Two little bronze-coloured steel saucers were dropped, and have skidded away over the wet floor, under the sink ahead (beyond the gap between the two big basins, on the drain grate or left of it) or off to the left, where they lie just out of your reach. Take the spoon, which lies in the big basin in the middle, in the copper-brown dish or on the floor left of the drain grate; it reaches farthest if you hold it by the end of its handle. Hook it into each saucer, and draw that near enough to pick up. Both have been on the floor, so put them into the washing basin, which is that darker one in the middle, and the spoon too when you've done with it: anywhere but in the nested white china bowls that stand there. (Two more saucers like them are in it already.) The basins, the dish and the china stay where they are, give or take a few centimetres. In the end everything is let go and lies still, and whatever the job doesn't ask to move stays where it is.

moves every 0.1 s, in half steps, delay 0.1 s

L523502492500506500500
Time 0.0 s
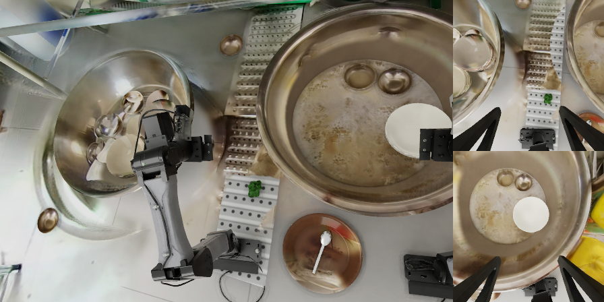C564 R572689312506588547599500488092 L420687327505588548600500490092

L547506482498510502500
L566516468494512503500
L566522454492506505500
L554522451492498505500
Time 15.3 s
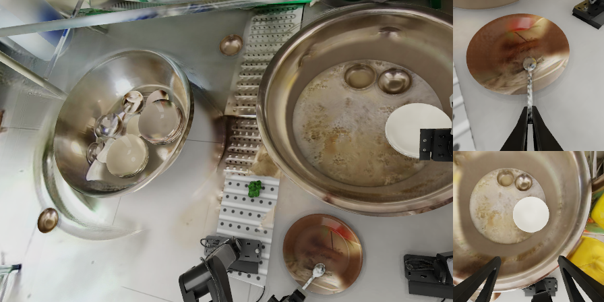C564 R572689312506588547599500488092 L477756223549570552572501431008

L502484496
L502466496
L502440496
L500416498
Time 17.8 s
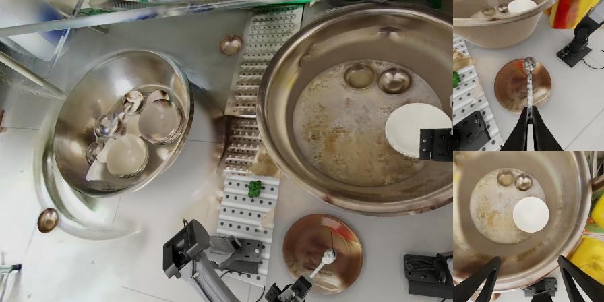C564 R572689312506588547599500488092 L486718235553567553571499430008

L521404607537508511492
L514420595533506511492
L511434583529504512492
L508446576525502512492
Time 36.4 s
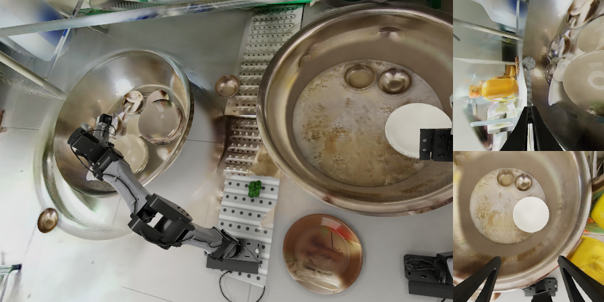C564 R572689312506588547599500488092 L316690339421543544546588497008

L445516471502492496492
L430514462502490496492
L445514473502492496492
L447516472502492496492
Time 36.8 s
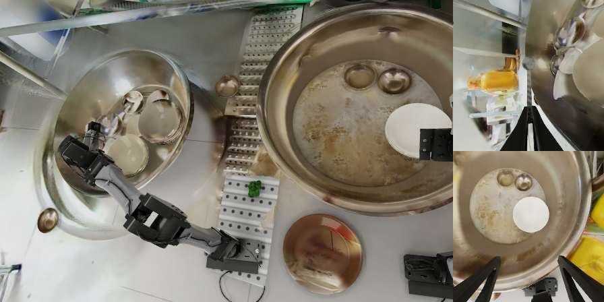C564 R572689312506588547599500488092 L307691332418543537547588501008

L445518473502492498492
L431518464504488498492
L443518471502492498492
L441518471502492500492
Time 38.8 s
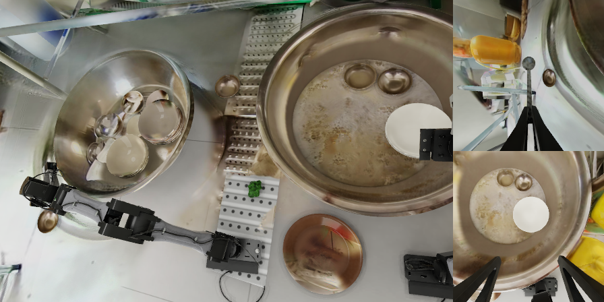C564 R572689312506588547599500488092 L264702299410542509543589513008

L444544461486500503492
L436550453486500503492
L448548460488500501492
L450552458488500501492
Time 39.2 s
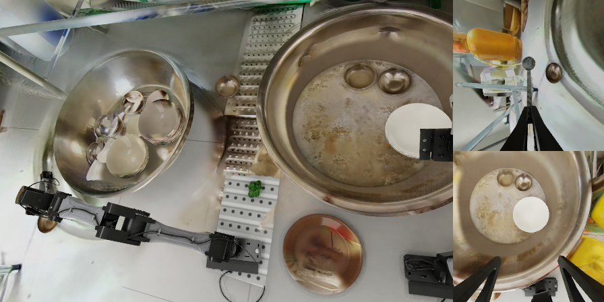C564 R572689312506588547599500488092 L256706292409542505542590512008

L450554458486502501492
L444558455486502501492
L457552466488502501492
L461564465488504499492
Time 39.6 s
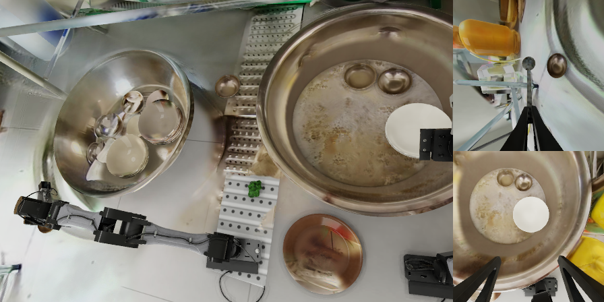C564 R572689312506588547599500488092 L250712284409542500542590509008

L463570469488506499492
L457572470488506501492
L464562475490506503492
L471560486490508503492
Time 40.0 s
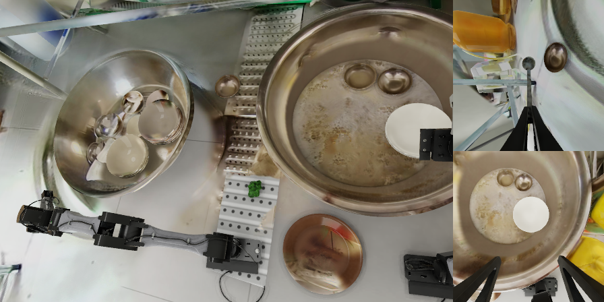C564 R572689312506588547599500488092 L246721278410544496544590506008

L478550498492510505492
L481548508495510506492
L483556508494510504492
L486568505494510501492
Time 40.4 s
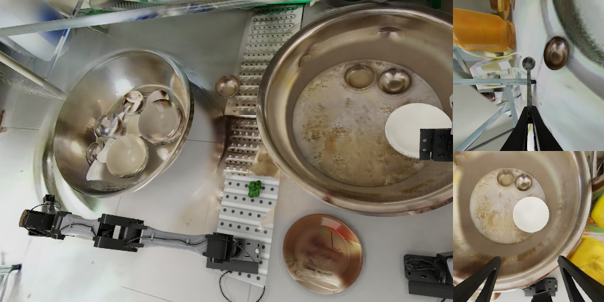C564 R572689312506588547599500488092 L244723275409542495542591504008

L488574505494510497492
L490576503496508494492
L492572503496508496492
L492570501496508496492
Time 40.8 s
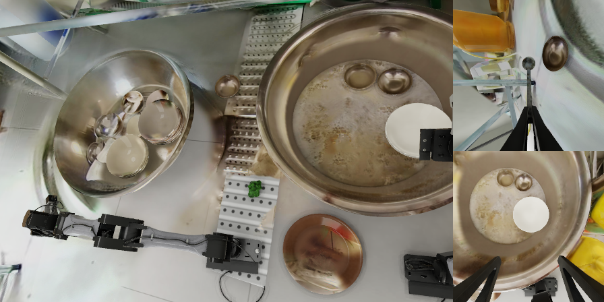C564 R572689312506588547599500488092 L243727276409541496541591503008

L492566501496508496492
L492560501496508496492
L494556503496508496492
L494552503496508496492
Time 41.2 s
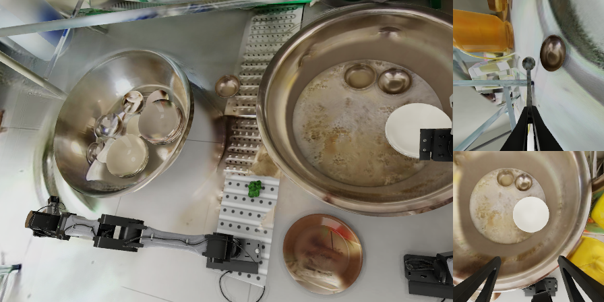C564 R572689312506588547599500488092 L242729275409542496542591503008

L494550503496508496492
L496552502496508496492
L496552502496508496492
L496548502498508496492
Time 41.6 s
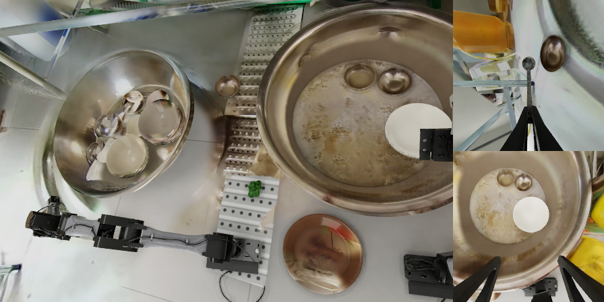C564 R572689312506588547599500488092 L242730275409541496541591502008

L498534502498506496492
L498510502
L498492504
L498486504
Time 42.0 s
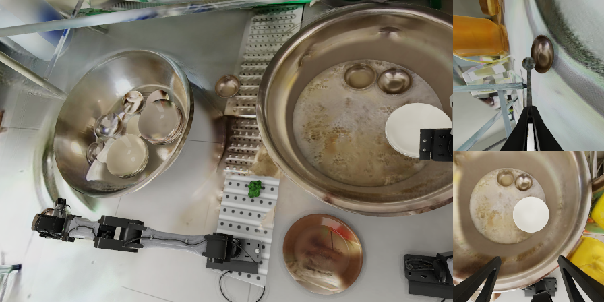C564 R572689312506588547599500488092 L242737275410544498544590499008

L500488502
L500490502
L500490502
L500492502
L500492502
L500492502
L500492502
L500492500
L500498500
L500506500
L500520500
L500534500
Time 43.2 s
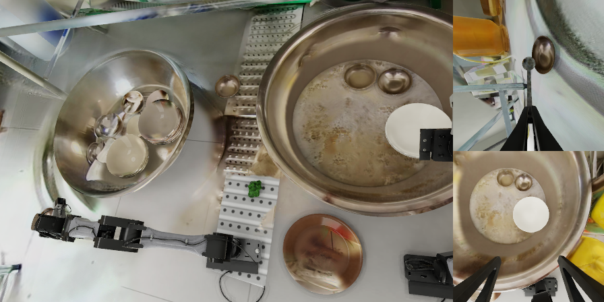C564 R572689312506588547599500488092 L242737276410543499543590499008

L500550500
L500560500
L500568500
L500576500
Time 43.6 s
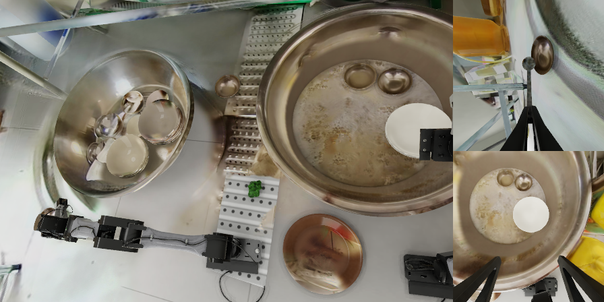C564 R572689312506588547599500488092 L242739276409542499542591500008

L500584500
L500586500
L504562500
L510540497500498498492
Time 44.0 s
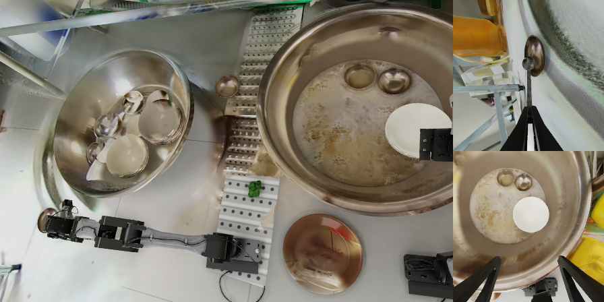C564 R572689312506588547599500488092 L241746276409542499542591499008

L514522497
L516508497500498502492
L528492496
L540484493500498500492
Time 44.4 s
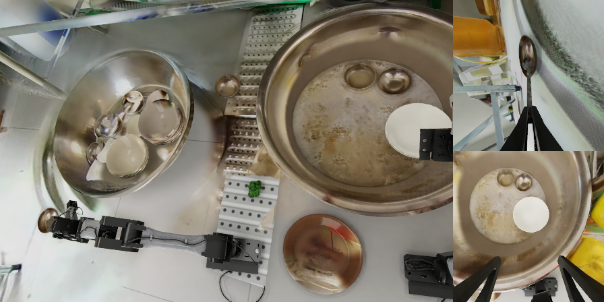C564 R572689312506588547599500488092 L243751275409541499541591500008

L555482489
L561478487
L569480486
L573480488
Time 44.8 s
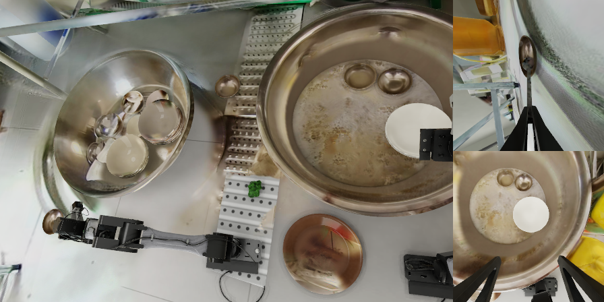C564 R572689312506588547599500488092 L251750274409541499541591499008

L579482487
L583482487
L587484486
L589484486
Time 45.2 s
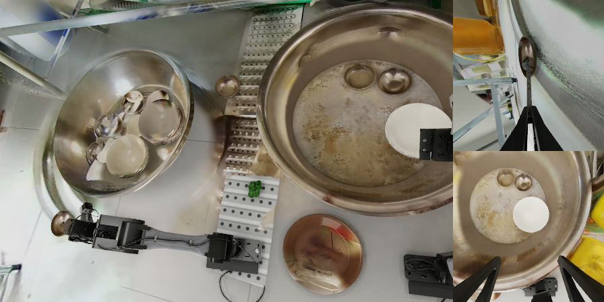C564 R572689312506588547599500488092 L263750272409542499542591499008

L561484489
L561484489
L569484488
L563484489
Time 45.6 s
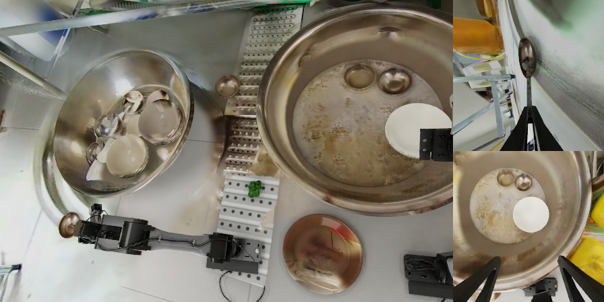C564 R572689312506588547599500488092 L274750270409542498542591499008

L567482488502500504492
L569480488
L565480488
L555446491503500506492
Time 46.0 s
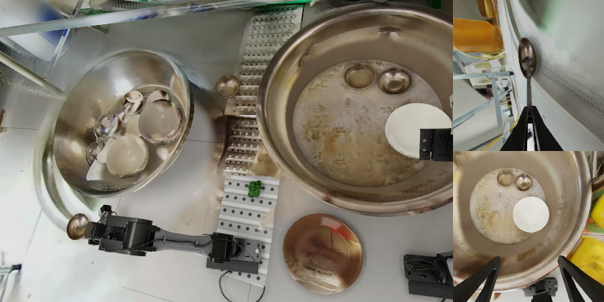C564 R572689312506588547599500488092 L286750269409542498542591499008

L545410492503500510492
L534402493500500504492
L522410496500500496492
L514454497499500490492
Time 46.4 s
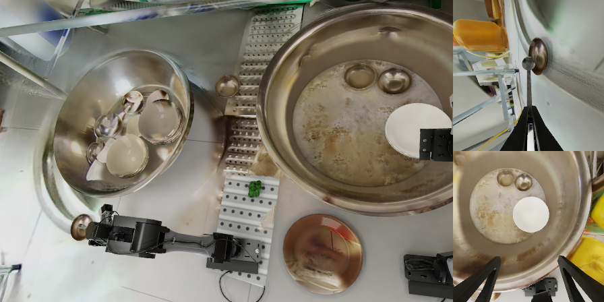C564 R572689312506588547599500488092 L292739268408538499538592500008

L510488497499500488492
L508498497499500492492
L504490498
L502484500
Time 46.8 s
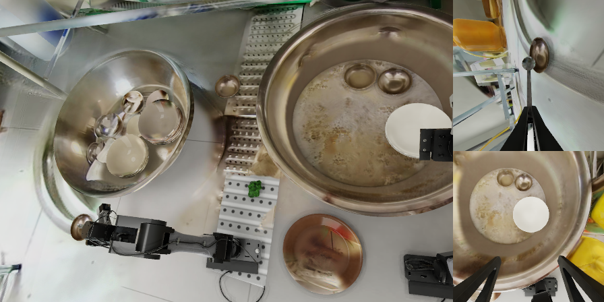C564 R572689312506588547599500488092 L293738267409542498542591499008

L500482500
L500480500
L498478500
L496478500
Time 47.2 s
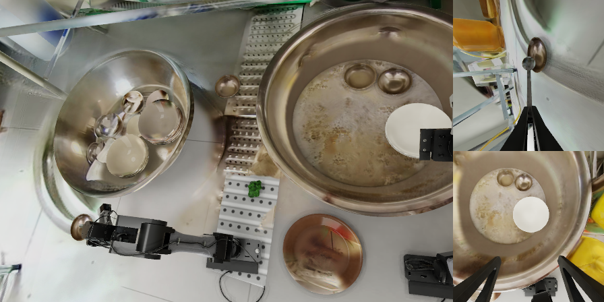C564 R572689312506588547599500488092 L294738267410544498544590499008

L496486500
L498496500
hold
hold
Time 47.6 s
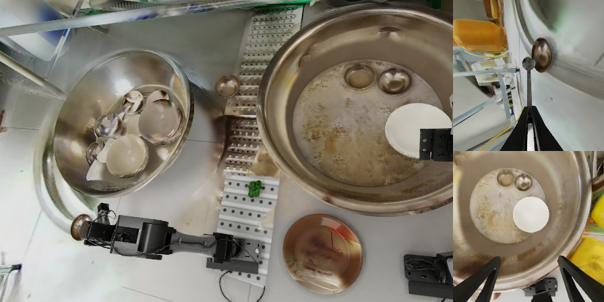C564 R572689312506588547599500488092 L293736267409542498542591499008

hold
L499474494500498502492
L499446490501496506492
L504400476503490508492
L511366461505484510492
L531360463508476505492
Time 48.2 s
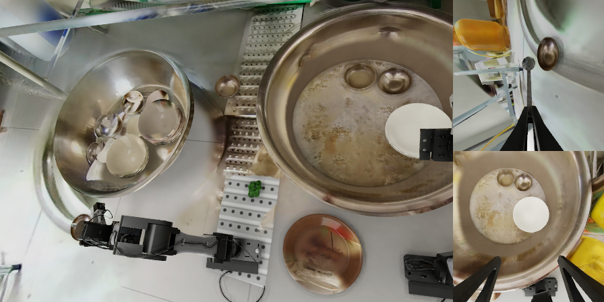C564 R572689312506588547599500488092 L293726266408540498540592500008

L551374467512472499492
L575416506517472488492
L589448534523474482492
L585482559522482478492
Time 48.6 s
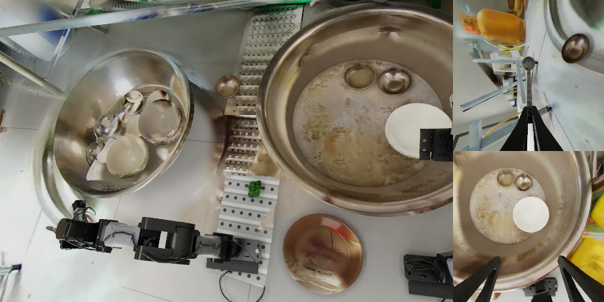C564 R572689312506588547599500488092 L300700265406534493533594510008

L575502558520486478492
L564508547516486481492
L544516524511486485492
L545506528511488489492
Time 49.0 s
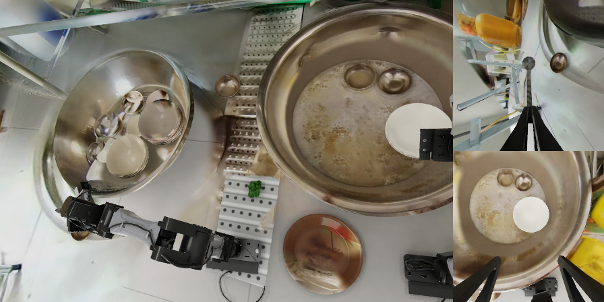C564 R572689312506588547599500488092 L311697277409541497540590518008

L549498534511490491492
L556488545513492493492
L543488534510494497492
L543490530510494497492
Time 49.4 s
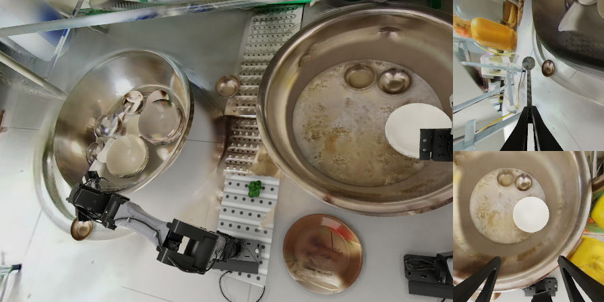C564 R572689312506588547599500488092 L319696286411546501545587522008

L549496532509494493492
L558496541509496493492
L545496534508496495492
L547494528508494495492
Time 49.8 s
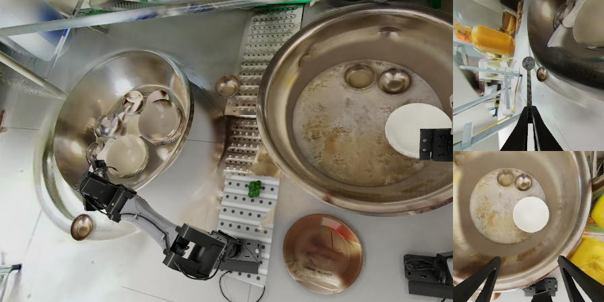C564 R572689312506588547599500488092 L327694294412547508548584525008

L551496528509494493492
L561494537509496493492
L547494528508496495492
L546494522508496495492
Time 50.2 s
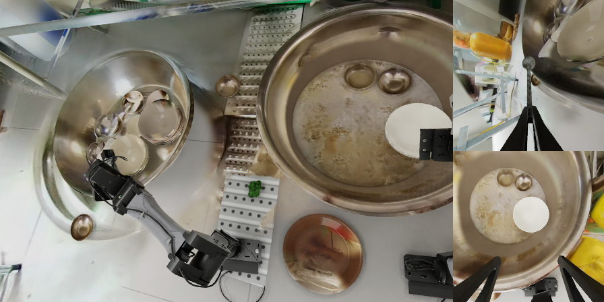C564 R572689312506588547599500488092 L336692302414549515552581527008

L552498524508496495492
L565498533507498493492
L550498524506498496492
L548498518506496496492
